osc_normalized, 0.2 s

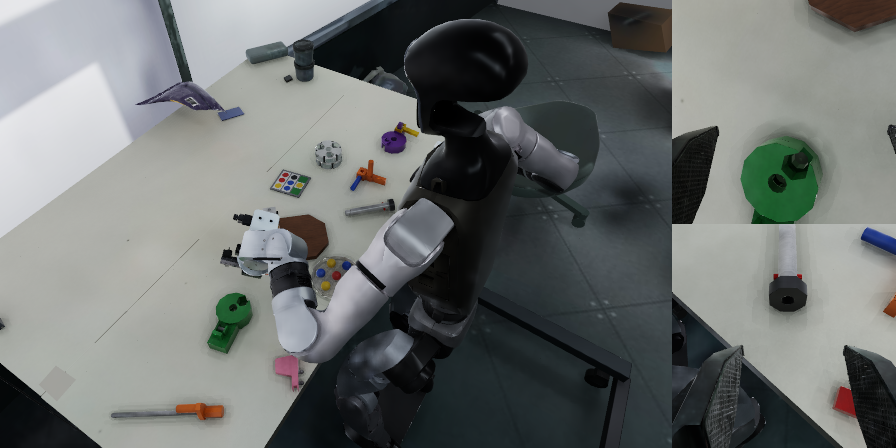R 114 -232 62, 62 56 -55, 68 -74 1, 46. L 292 173 101, 42 -22 -88, -84 -45 -30, 84. Camera -109 506 825, 34 -54 -77, -84 -53 0

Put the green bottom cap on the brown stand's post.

[0.001, 0.002, 0.001, 0.000, 0.000, 0.000, -0.07, -0.006, 0.019, -0.021, 0.207, 0.054, -0.084, -1.00]
